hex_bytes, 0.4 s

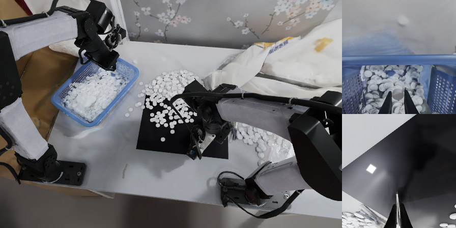R 129 686 267, 14 99 10, -78 5 62, 3. L -222 632 500, 11 98 18, 83 0 -55, 15. Camera 704, -1 90 44, 100 1 0

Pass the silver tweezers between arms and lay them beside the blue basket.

7D48096F17E48027E6FFF7D4800909801803800E68
